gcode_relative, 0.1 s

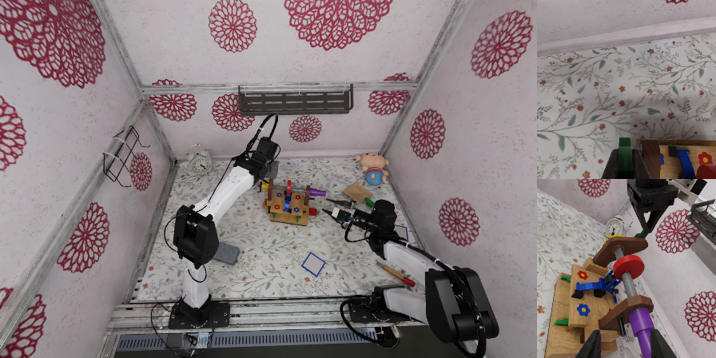R 305 -154 208, 57 81 -12, 67 -37 64, 34. L 475 63 237, 69 -14 -71, -19 -98 0, 10. Camera -133 65 891, 64 -1 -77, -3 -100 -1

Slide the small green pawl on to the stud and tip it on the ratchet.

T1 G91 G1 X0.0 Y0.0 Z0.0 A0.0 B0.0 C0.0 S34.5
T2 G91 G1 X0.1 Y0.4 Z0.0 A0.0 B0.0 C0.0 S0.0
